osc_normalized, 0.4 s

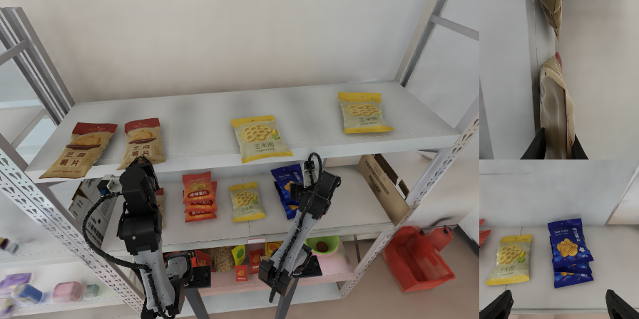R 188 -272 322, 85 0 -53, 0 -100 1, 93. L 133 268 569, 97 25 -1, 1 0 100, 24. Camera -421 8 1068, 72 -4 -69, -9 -100 -3

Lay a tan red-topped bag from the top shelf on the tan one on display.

[0.000, 0.000, 0.000, 0.000, 0.000, 0.000, -1.00, -0.102, -0.032, 0.111, 0.050, -0.196, -0.014, 0.54]
